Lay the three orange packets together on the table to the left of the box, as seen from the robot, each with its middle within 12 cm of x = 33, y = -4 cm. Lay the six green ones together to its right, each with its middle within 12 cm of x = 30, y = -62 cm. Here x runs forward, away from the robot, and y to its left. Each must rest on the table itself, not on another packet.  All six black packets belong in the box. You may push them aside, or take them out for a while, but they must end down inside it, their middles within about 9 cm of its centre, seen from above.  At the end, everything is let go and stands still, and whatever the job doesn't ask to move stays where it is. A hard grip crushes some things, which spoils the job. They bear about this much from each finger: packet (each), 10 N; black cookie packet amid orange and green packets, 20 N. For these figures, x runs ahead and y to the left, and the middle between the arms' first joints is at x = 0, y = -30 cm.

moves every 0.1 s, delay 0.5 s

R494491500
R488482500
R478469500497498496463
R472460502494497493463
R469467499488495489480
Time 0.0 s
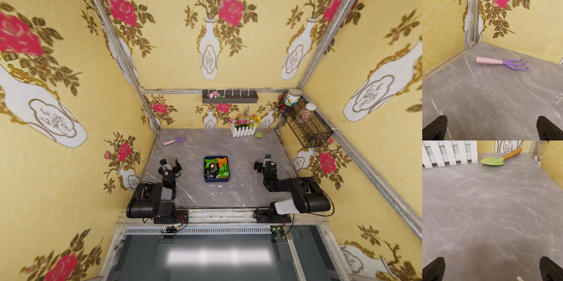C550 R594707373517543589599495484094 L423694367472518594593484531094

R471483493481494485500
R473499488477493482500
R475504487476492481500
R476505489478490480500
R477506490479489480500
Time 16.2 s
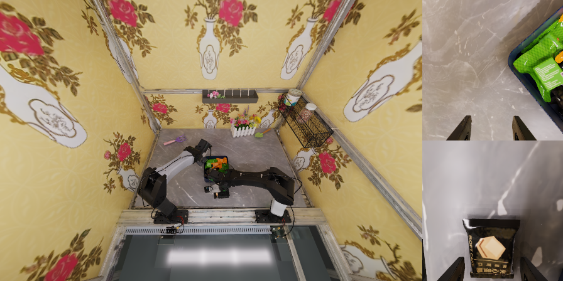C550 R512714319486599495491504600054 L476690371494589546568537437044

R547474512502515497500 L518505490486517503500
R551481511502514497500 L518506490486518503500
R540489506501510496500 L512505490488514503500
R525494501501505497500 L516507489487516502500
R512496499502502498500 L521507489485519501500
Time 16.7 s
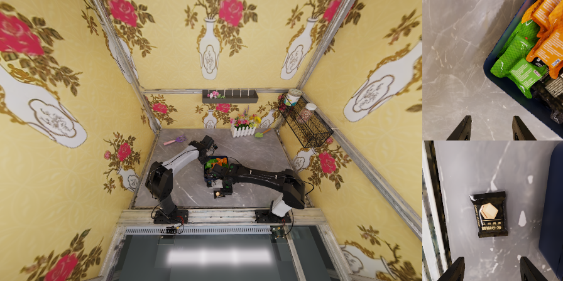C550 R519700321487599497505503600054 L483691371499594534554529421044

R508497499 L529510491484522500500
R507496500 L530514489483523500500
R506495500 L522514486485519500500
R505495500 L515514485487515500500
R503497500 L510514486489512500500
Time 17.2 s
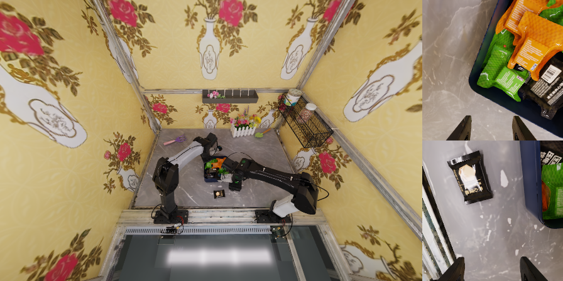C550 R531696324489599499518503598054 L490691371503597523539520410044

R502499500 L510513488491510500500
L509513490492509500500
L508512490493507500500
L508510491493506500500
L508509491494506500500
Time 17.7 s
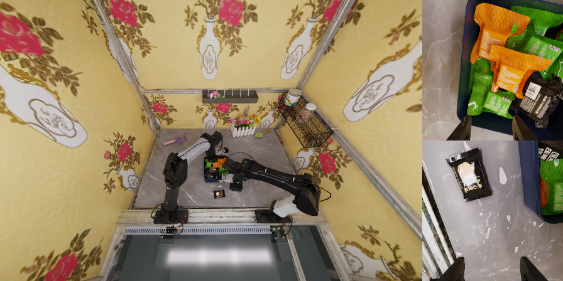C550 R532695324488599501519501598054 L499696371508599510521508403044

L508510492494506500500
L506509491494506501500
L504507492495504501500
L503505492495503501500
L501504491495503501500
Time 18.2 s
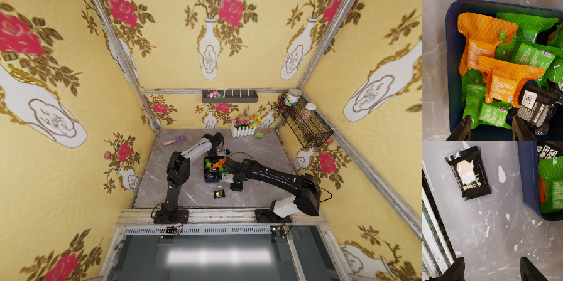C550 R532695324489599501519501598054 L502699371510599506514504401044

L501503492495503501500
L501504491495503501500
L500504492495502501500
L500504492496502501500
L500503494497501501500
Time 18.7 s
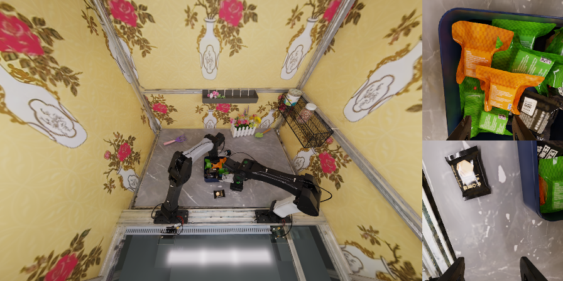C550 R532695324489599501519501598054 L503700371510599505512503401044

L500501497
hold
hold
hold
hold
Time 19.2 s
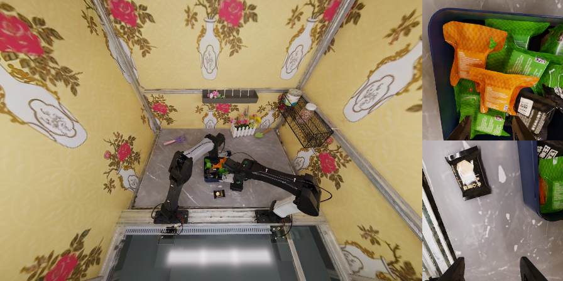C550 R532695324489599501519501598054 L504701369509600501510500401044

L499502501498502498500
L499505501495504496500
L498507501493505495500
L497509501492505495500
L496509501492505495500
L497507500493505495500
L498507499494505495500
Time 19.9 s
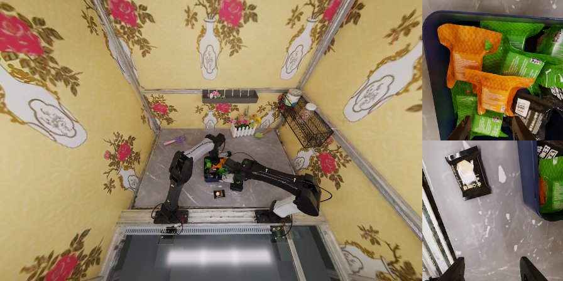C550 R532695324489599501519501598054 L505702368511599499508498400044

L498507499494505495500
L498506499494504496500
L498507499495503497500
L497508498496502497500
L497507498496502497500
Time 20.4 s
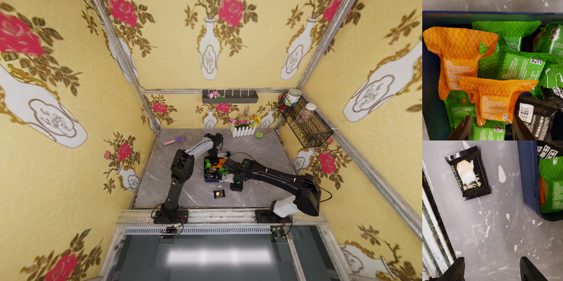C550 R532695324489599501519501598054 L504706369516598489501489401044

L497508498497501498500
L496510497
L497511497
L497511497
L498510498
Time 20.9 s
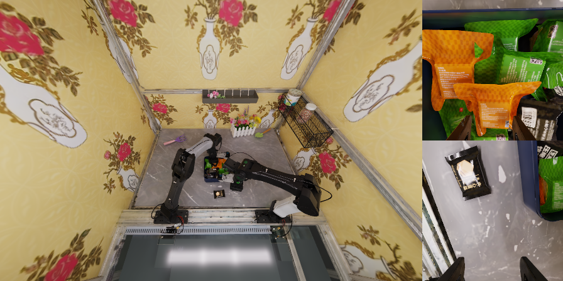C550 R532695324489599501519501598054 L504708369519597484496485401044

L498510498
L498509498
L498508498
L498507498
L497506498
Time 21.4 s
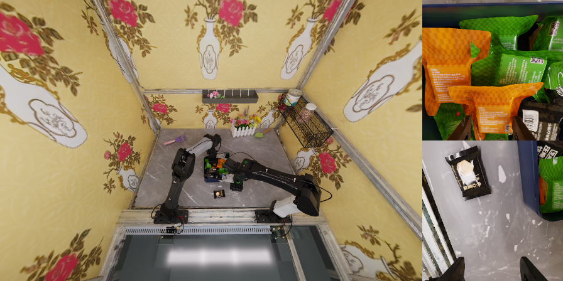C550 R532695324489599501519501598054 L504710369519597483496484401044

L497505498499499500495
L497505498498499500495
L497505498498499500495
L497504497498499500495
L497503497498500500495
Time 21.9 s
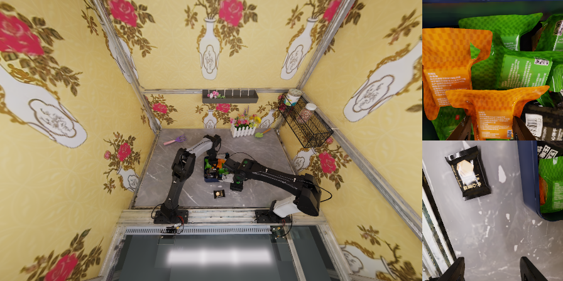C550 R532695324489599501519501598054 L504711369520597483496484401044

L498503497499500501495
L498502498499500501495
L499501498
L499501499
hold
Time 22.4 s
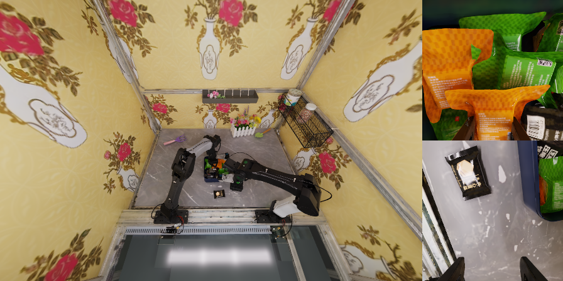C550 R532695324489599501519501598054 L504712369521596483496483402035

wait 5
L499500499500500501505
L499500499500500501505
L499500500500500501496
L499500500500500500494
hold
hold
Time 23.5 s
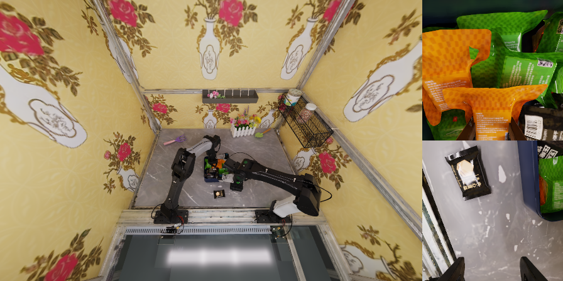C550 R532695324489599501519501598054 L504712368520596482496483402033

hold
hold
hold
hold
hold
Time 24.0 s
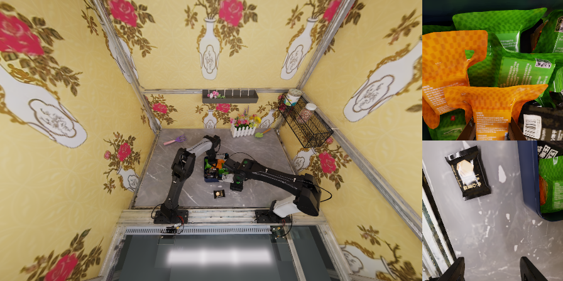C550 R532695324489599501519501598054 L503712368520596481496482402031

hold
L500495501502500499500
L500491501
L501484501504500498500
L501477502505499497500
L501468502507499495500
L501459503508499494500
L502450503510498492500
L503444504512498491500
L502454503509498493500
L502466503507498494500
L502478503504498496500
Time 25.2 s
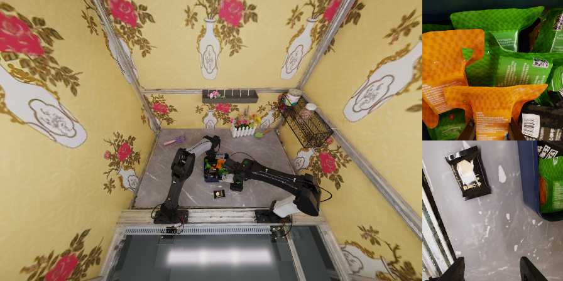C550 R532695324489599501519501598054 L503710367521596483496483402031

L502482503503498496500
L502481503503498496500
L502481503503498496500
L502482503503498496500
L503483503503499497500
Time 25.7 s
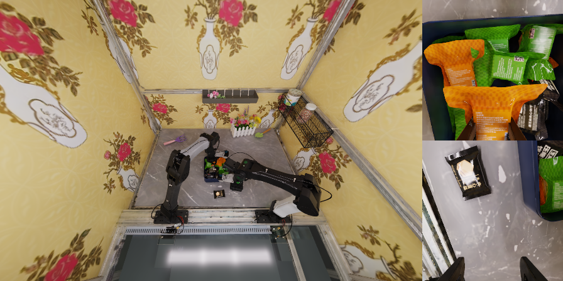C550 R532695324489599501519501598054 L503701368525596490495491401031

L503488502502499497500
L503494501
L502499500
hold
hold
hold
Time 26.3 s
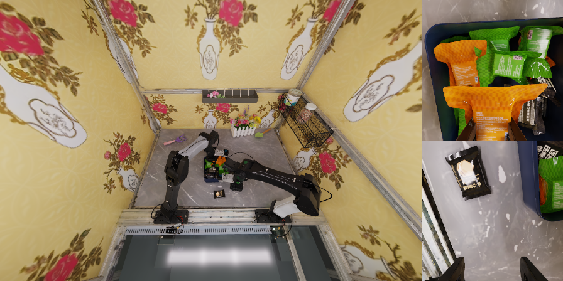C550 R532695324489599501519501598054 L503697369527596493496493400031

hold
L491496500
L481490499500500502500
L468486498501500503500
L459483496501502504500
L461487494501503504500
L458495493501504506500
L456502491500504508500
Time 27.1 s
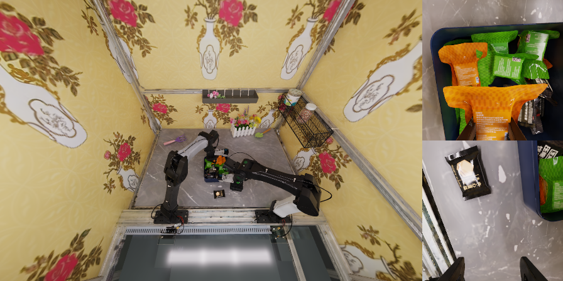C550 R532695324489599501519501598054 L501695369529596493499493400031

L452504491500504508500
L450504493501504508500
L449504494501505509500
L450506494501505509500
R495500506499503500500 L451508493501506509500
